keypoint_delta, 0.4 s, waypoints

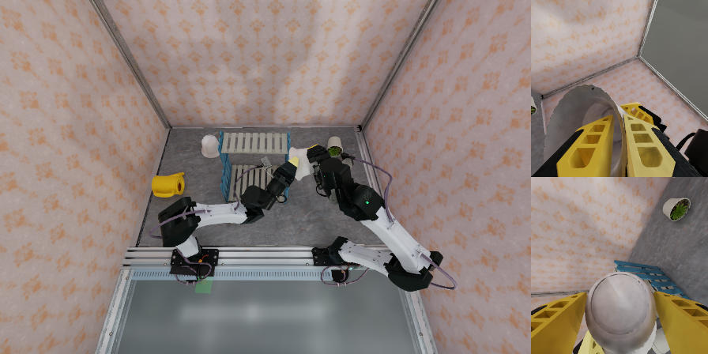R 172 613 415, -14 39 91, 40 86 -31, 84. L 96 604 408, 58 -44 69, -5 -86 -51, 11. Camera 985, 0 87 50, 100 1 0

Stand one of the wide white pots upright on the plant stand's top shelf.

R499499500492491501498508497 L499498500497508507496490496
